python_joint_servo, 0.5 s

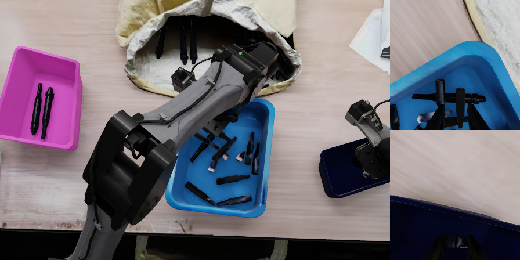R joints -16 105 72 -50 -11 -53, 350 -291 54, 16 16 -97, 62 -78 -3, 30. L joints -31 126 107 -74 -14 -94, 375 52 72, 8 24 -97, 88 -47 -4, 30. Camera 54 29 812, 37 6 -93, 16 -99 0
right.servo_j([-0.271, 1.826, 1.252, -0.872, -0.186, -0.933])
right.gripper.move(0.030)
left.servo_j([-0.546, 2.194, 1.860, -1.285, -0.240, -1.638])
left.gripper.move(0.030)

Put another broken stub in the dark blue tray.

right.servo_j([-0.272, 1.845, 1.181, -0.760, -0.183, -0.933])
right.gripper.move(0.000)
left.servo_j([-0.548, 2.214, 1.758, -1.136, -0.234, -1.649])
